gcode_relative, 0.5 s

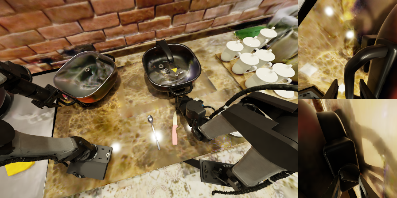R 348 -97 34, 87 34 -36, -40 7 -91, 33. L 205 500 117, 8 -3 -100, 93 -35 8, 35. Camera 57 -1 567, 43 11 -90, 14 -99 -6

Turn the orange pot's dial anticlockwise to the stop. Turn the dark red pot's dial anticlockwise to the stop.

T1 G91 G1 X-0.3 Y0.1 Z-0.5 A-36.5 B-7.9 C17.5 S29.5
T2 G91 G1 X0.0 Y-0.4 Z-0.5 A0.0 B0.0 C0.0 S34.8
